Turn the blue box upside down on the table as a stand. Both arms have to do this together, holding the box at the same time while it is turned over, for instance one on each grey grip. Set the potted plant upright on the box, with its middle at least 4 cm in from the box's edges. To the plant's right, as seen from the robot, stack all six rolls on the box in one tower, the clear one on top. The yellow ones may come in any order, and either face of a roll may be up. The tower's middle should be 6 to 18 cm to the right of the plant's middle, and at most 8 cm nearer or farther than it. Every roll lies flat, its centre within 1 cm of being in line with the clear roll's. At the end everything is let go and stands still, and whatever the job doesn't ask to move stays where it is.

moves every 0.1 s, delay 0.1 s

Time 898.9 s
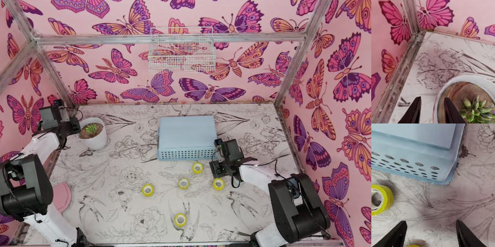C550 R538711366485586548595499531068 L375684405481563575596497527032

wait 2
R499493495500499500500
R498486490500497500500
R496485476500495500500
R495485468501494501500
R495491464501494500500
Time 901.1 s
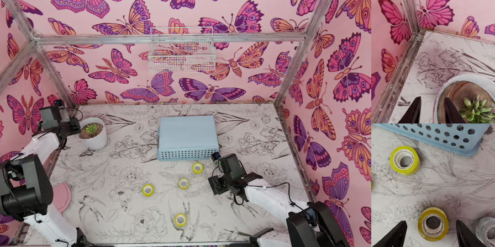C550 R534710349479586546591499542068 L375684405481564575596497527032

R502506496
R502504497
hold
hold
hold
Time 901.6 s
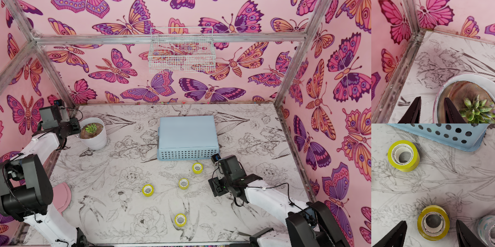C550 R534711348479587545591499542068 L375684405481564575596497527032

hold
hold
L501509501
L503518501
R500506501 L502523502
R499513503 L501521504
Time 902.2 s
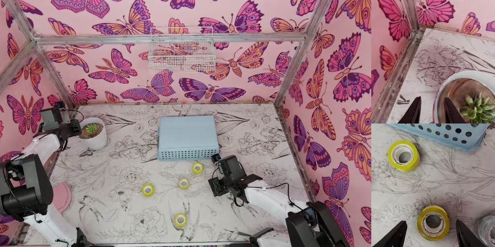C550 R534711348479586546591499542068 L376688403481565574596497527032

R499517502 L500515507
R499518502 L499514508
R498510503501500501492 L499513507500500500492
R498503504502500501492 L499514506499500500492
R498500504502500501488 L500513505499500500484
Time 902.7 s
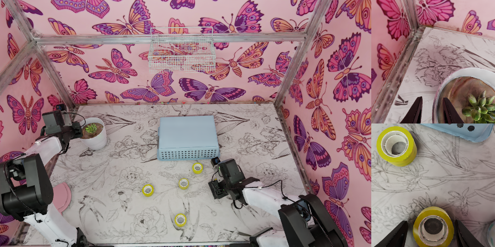C550 R534717348479587546591499542061 L376690404481563575596497527024

R499501503501500500493 L500513505499500500485
R500502501 L500513505499500500490
R500502501 L500513504
R500502500 L500512503
L499508501
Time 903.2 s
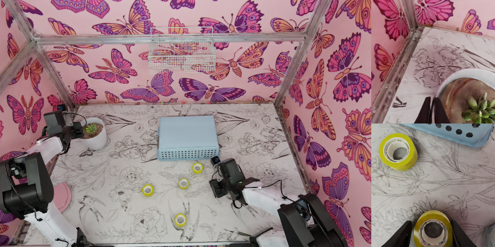C550 R534717349479586546591499542054 L376692405481563575596497527008

L498503500
L499503499
R500500500500500500492 L499503499499499500495
R499500500500500500492 L499503499499499500495
R500500500500500500484 L499503499499499500494
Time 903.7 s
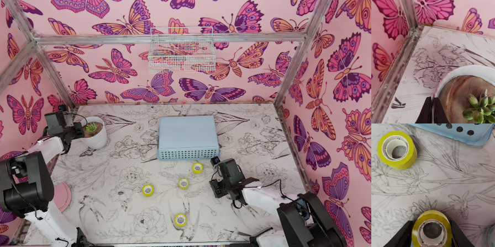C550 R534717348479586546591499542046 L376692405481563575596497527006

R499500500500500500488 L499503499499499500495
R499500500500500500489 L499503499499499500495
R499500500500500500492 L499503499
L499503499
R499492501 L499494499
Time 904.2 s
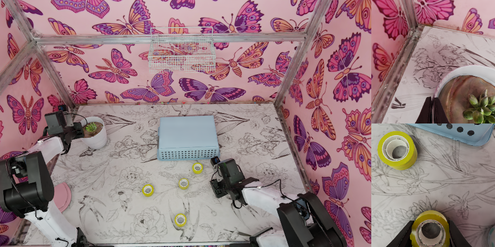C550 R534717348479586546591499542046 L376692405481563575596497527006

R499484503 L499486499
R497467512500502500490 L500467499
R495452521501503501490 L500449499
R493443531501504501490 L512435500501502500495
R494445533499504500490 L524422503505505500495
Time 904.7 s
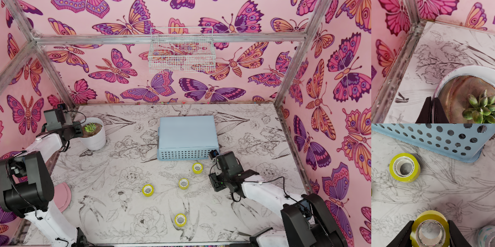C550 R531705355478585548591500542046 L375690403479570568595499530006

R500468519497503499490 L523426507510505500495
R502481515495504498490 L529427507513507500495
R503487514494504497490 L531431507514506500495
R499479524496504498490 L534433507514506500495
R497475534499504499490 L538432510515507499495
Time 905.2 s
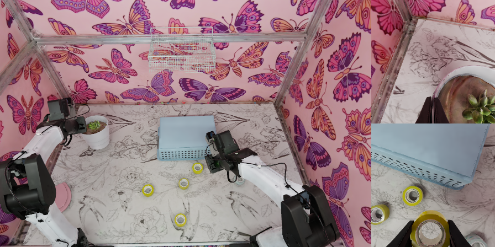C550 R527693366480586547592500539046 L386684403484574565597501523006

R501483522499504499490 L528433510516505499495
R501488523498504499490 L527433510517504498495
R500489524498504499490 L528434509517504498495
R497489536499504499490 L534434509517505498495
R495491541500505499490 L539432510517506498495
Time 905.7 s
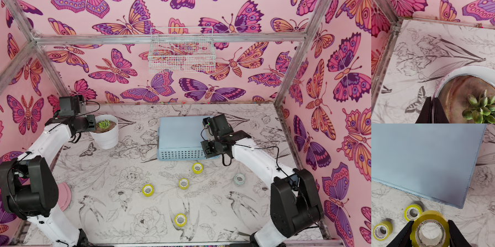C550 R524687378481586548593500536046 L397682403488575565599501517006

R499495528499504499490 L530434510517505497495
R500497525499504499490 L527434510517504497495
R500501528499504499490 L531434509517505496495
R498503538500505500490 L538433509517506496495
R500504528500504500490 L532435509517505496495
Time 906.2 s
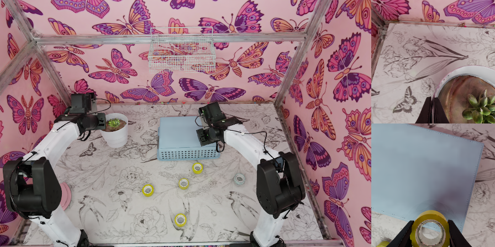C550 R520688392483586548594500534046 L409679404492574566599502510006

R502504520499504499490 L528437508517504495495
R503502514500503499490 L525439507516503495495
R502501516502503500490 L525439507516503495495
R503505513 L525438508516503495495
R503505512 L526439509516504495495
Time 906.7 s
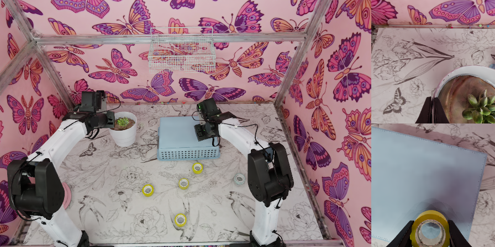C550 R520692396484587547595500532046 L419676405496574567600501504006

R503503513501503500490 L522442509516504494495
R503499511502503500490 L514446508515502495495
R504497510502503500490 L512448508514501495495
R504497509503502500490 L512448508514501495495
R504499508502502500490 L515447509515502494495
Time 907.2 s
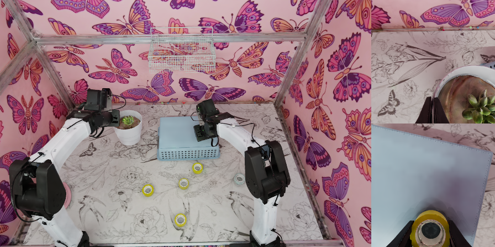C550 R519694398485587546595500531046 L424673405498573568600501502006

R504500508 L516449509515502494495
R504503507 L516450509514502494495
R504503507 L514450509514502494495
R505501506 L511451509514502494495
R505500506 L508453509514501494495
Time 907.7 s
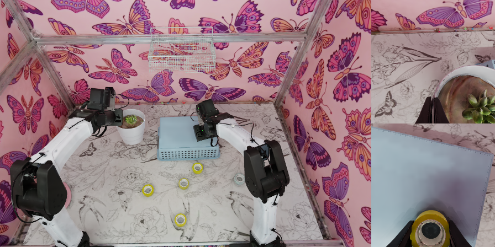C550 R519695399485587547595500531046 L428672405500573569600501500006

R505500505 L506454509513501494495
R505500505 L506454509513501494495
R505500505 L507454509513501495495
R504500504 L506458508513501495495
R503499503 L505467505510501496495
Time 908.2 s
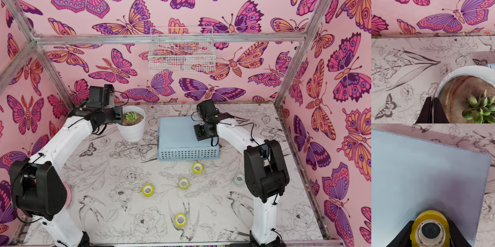C550 R520695399486587547596500529046 L428667407500569572600499500006

R501498502 L504476502508501497495
R500498501 L503483501505501498495
R499498501 L502490501503501499495
R499498501 L502496501
R499498501
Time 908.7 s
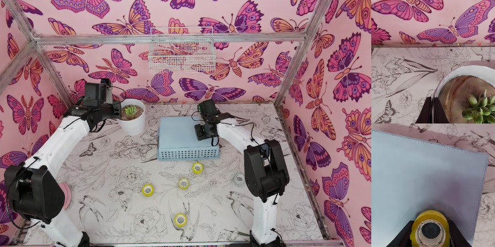C550 R520695400486587547596499529046 L429660407503564577600497499006

hold
hold
hold
hold
hold
R500501500500500500523
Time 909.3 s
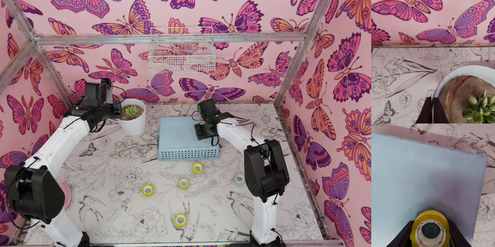C550 R520695400486587548596499529046 L429660407503564577600496499006

R500500500500500500523
R500501500500500500516
hold
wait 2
R503496493 L509502500500501500495
R505491486 L518502501500503500495
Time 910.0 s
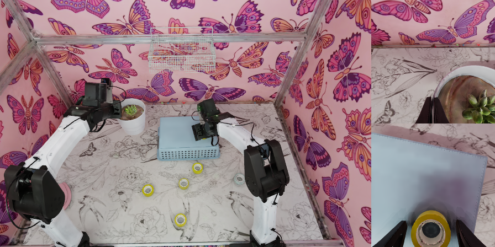C550 R520695400486587548596499529068 L430660407503564577600496499006

R508485472501498499500 L529503501500504500495
R512479461501497499500 L533504503500505500495
R512472461503497499500 L529507504499503500495
R505475460503495500500 L527512505498502500495
R500487454502493499500 L525517506497502500495
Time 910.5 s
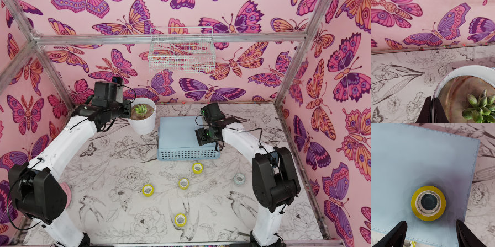C550 R524689390486586549596499529068 L443657407511562578599495489006

R496498450500492498500 L526518506497502501495
R488507454500491499500 L527517506497502501495
R483510461501491500500 L528515506498502500495
R481515465502491501500 L527514505498502500495
R480521473502491501500 L528515505497502501495
